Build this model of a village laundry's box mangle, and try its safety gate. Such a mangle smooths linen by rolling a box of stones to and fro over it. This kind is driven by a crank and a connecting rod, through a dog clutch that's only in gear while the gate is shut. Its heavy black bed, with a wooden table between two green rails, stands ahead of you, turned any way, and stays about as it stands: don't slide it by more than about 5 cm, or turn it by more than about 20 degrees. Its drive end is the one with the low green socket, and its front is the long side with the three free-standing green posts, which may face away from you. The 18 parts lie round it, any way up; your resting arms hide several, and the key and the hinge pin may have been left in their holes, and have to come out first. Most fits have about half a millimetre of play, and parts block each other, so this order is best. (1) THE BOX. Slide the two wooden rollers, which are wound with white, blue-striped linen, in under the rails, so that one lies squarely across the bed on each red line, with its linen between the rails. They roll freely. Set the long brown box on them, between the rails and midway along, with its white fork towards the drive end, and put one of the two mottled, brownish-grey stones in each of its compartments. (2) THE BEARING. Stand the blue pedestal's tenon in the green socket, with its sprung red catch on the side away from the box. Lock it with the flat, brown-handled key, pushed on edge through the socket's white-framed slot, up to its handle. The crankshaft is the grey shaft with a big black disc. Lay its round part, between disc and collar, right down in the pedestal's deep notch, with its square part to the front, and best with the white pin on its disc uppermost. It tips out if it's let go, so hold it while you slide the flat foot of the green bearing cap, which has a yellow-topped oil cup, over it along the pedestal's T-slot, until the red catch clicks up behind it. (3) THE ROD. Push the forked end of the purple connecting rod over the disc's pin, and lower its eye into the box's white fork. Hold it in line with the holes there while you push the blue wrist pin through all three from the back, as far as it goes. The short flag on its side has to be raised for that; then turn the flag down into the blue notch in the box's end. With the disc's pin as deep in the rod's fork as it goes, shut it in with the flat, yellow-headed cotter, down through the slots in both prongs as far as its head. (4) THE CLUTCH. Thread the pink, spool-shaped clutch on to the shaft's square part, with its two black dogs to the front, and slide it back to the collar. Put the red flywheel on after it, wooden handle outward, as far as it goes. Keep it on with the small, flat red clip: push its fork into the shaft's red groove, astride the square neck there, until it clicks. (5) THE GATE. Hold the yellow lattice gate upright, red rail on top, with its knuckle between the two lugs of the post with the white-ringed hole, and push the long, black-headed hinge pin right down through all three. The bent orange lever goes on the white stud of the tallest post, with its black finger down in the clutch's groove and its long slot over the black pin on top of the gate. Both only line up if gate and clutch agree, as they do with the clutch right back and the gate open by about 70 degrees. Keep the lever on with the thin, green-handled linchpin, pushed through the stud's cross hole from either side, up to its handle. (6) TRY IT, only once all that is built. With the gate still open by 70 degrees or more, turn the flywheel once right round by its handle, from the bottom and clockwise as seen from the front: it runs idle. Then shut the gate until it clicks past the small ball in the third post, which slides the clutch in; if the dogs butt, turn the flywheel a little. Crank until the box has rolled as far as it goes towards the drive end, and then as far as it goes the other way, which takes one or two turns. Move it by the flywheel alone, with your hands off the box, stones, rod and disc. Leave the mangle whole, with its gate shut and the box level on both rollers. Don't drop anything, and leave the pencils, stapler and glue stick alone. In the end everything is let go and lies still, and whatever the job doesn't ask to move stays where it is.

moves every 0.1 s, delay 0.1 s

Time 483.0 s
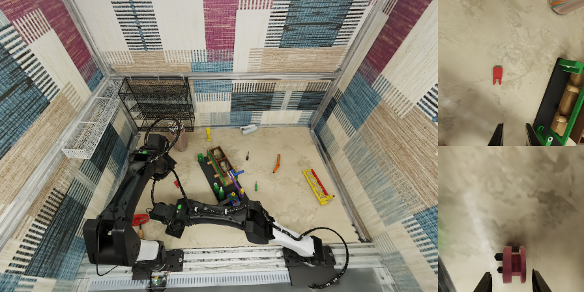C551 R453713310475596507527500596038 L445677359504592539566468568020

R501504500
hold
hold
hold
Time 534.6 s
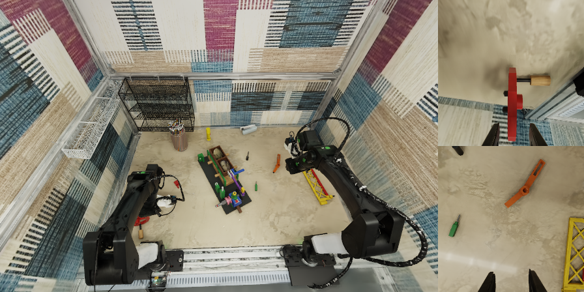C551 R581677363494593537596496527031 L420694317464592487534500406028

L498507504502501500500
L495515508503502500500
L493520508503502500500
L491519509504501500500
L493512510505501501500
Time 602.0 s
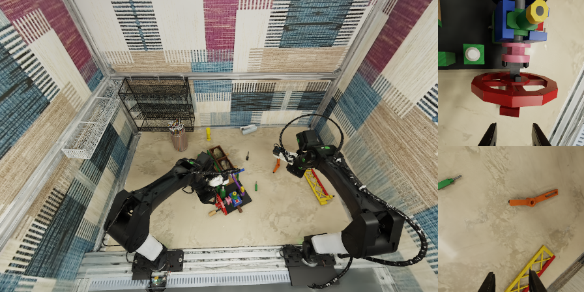C551 R581677364495593537555472579032 L492693331539591487546468417033

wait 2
L499489507502497503491
L498478513505493505491
L501465527510489505495
L503460535513486506500
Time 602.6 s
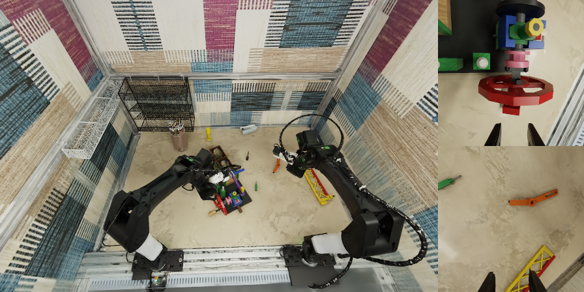C551 R581677364495593537555472579032 L494687335540592493549472417025

L507467539514485505500
L510478539513486504500
L513491537510487504500
L517501541509487503500
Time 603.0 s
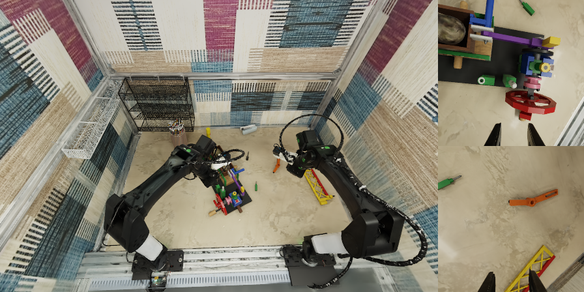C551 R581677364495593537555472579032 L497674346539591511558485420025

L522502545510487501500
L524502545511488500500
L527503547512488499500
L529505548512488498500
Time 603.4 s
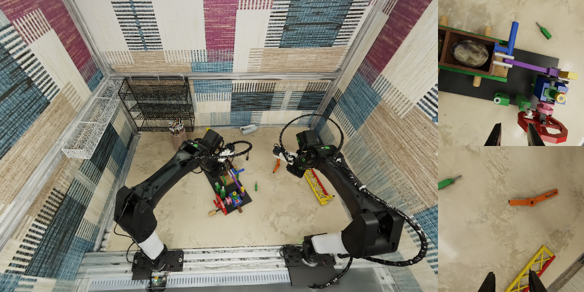C551 R581677364495593537555472579032 L503674357538590522565491425025

L528507545511489498500
L530509545510489498500
L531509545511489497500
L530509542510490497500
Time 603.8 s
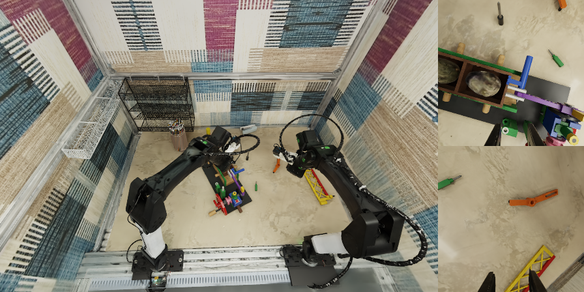C551 R581677364495593537555472579032 L511675368538587532571495429025

L530513541509490497500
L531516542509490497500
L530516539508491497500
L529521538507492497500
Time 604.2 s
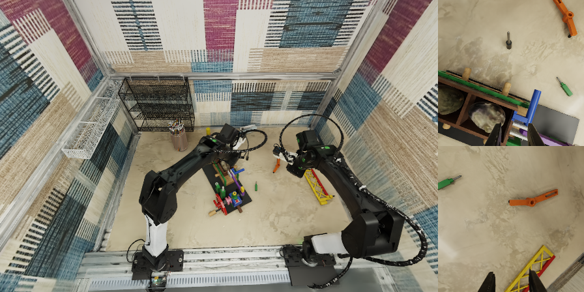C551 R581677364495593537555472579032 L519679378538584539575497434025

L529524537507493498500
L527523535507494498500
L528528533506495498500
L526530531505495499500
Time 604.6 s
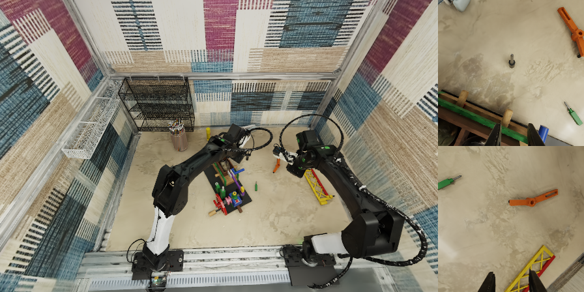C551 R581677364495593537555472579032 L526685386538582542577498436025

L525529529505495499500
L521528525504496499500
L517525520503496499500
L515522518503496499500
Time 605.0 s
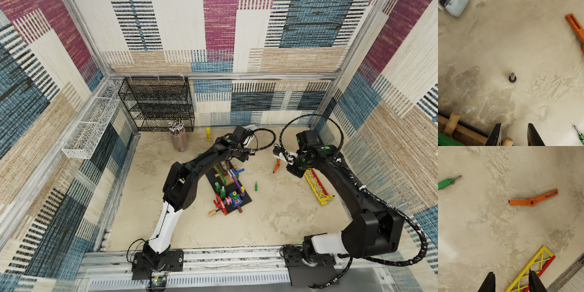C551 R581677364495593537555472579032 L532693393538581544577498437025

L513519516503496499500
L511518513503497500500
L510518511503497500500
L509518511503497501500
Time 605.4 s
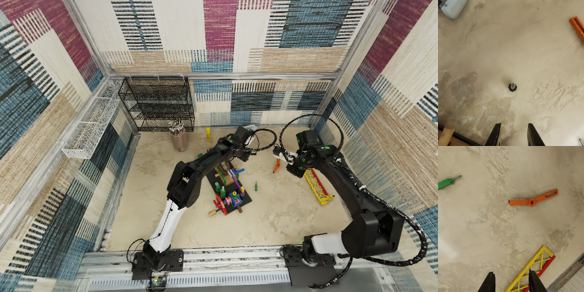C551 R581677364495593537555472579032 L534695395539581544578497437025

L509518511503497501500
L509519510502497501500
L509519509502497501500
L508517507502497501500
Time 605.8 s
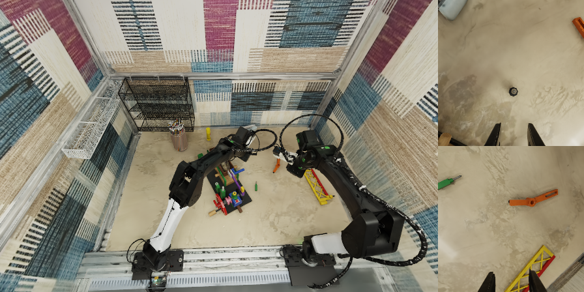C551 R581677364495593537555472579032 L535697397538581545578498437025

L506515506502497501500
L506513505502497500500
L506512506502497500500
L506512506502497500500
L505513505502497501500
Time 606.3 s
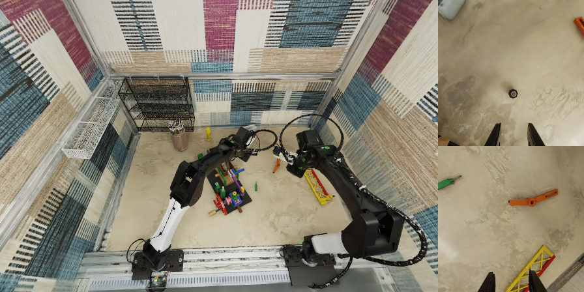C551 R581677364495593537555472579032 L535698397538581545578498438025

L504512504502498501500
L503507503
L501502502
L499500502
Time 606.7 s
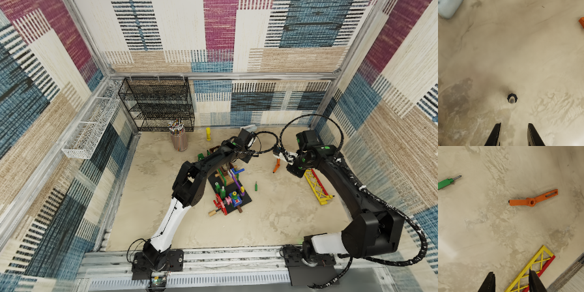C551 R581677364495593536555472579032 L537701398537580547579499439025

hold
L499502499
L499502499
L499502499
L499502499
L499502499
L499502499
L499502499
L499502499
L502508503
L505513506
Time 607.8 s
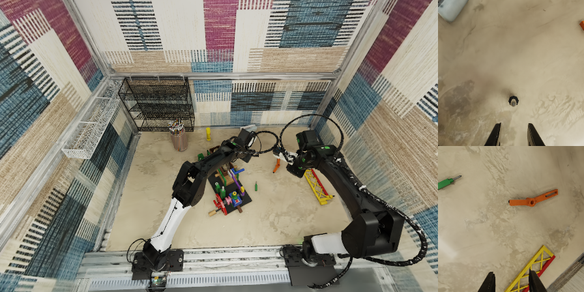C551 R581677364495593537555472579032 L537701398537580547579500439025

L506517510499499500500
L506515512
L504506510
L505501508
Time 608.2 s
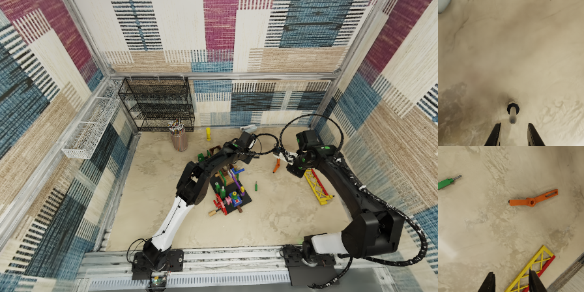C551 R581677364495593537555472579032 L538709400536581546579500439025

L504498508
L504499509
L503501507
L502503506
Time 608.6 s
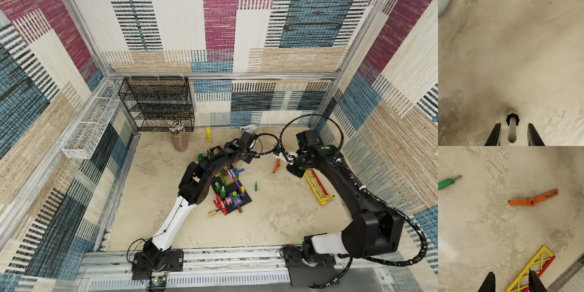C551 R581677364495593536555472579032 L540710402536581547579500439025

L502503506
L502502507
L501500505
L499498503
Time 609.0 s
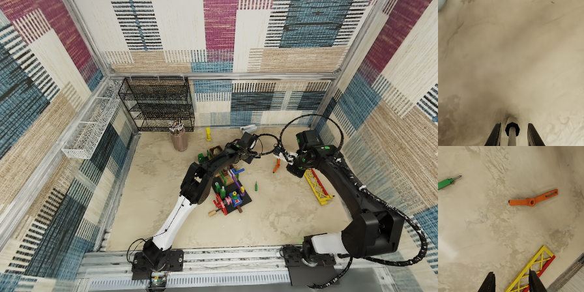C551 R581677364495593536555472579032 L541712403536580547579500439025

L498496502
L499496502
L499496502
L499496503
L499496503
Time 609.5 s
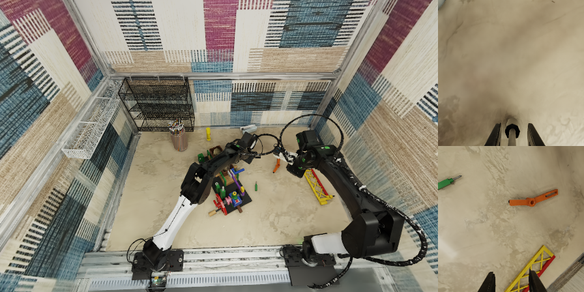C551 R581677364495593536555472579032 L541711404536580547579500439025

L498498502
L498501501
L498502500
hold
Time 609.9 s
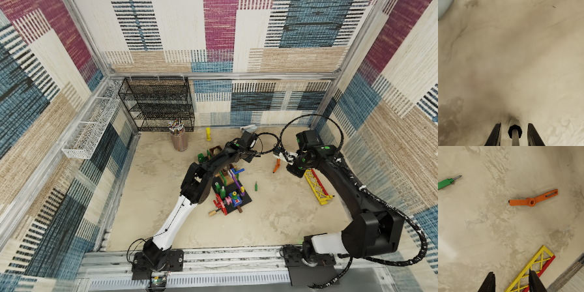C551 R581677364495593536555472579032 L541711404536580547580499440025

hold
hold
L501501500500500500475
L500501500500500500475
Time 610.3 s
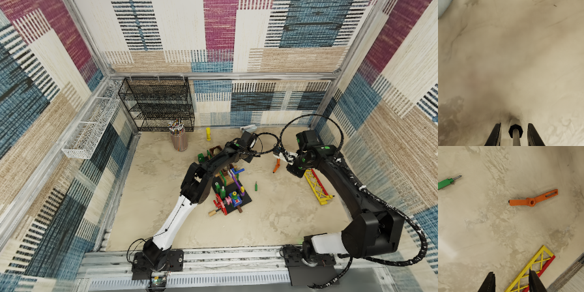C551 R581677364495593536555472579032 L540711404536580547580499440009

L500501500500500500492
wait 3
L499495496
L496489493
L495483492
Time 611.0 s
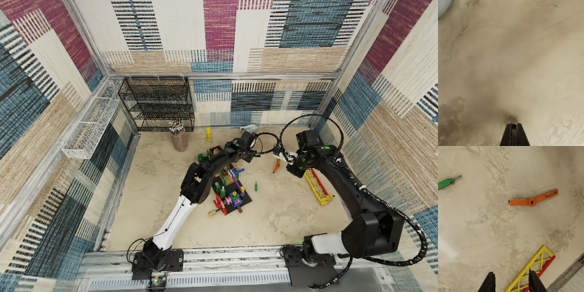C551 R581677364495593536555472579032 L540711404536580548580500440005

L493477489
L494471488
L496464488
L498464491
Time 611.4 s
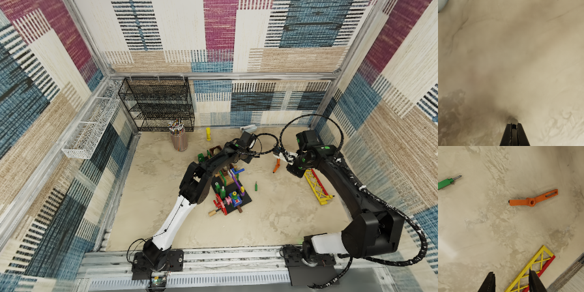C551 R581677364495593536555472579032 L538710402534582545580500440005

L500465495503501498496
L501466498504501497496
L502468499504501497496
L501469499504501497496
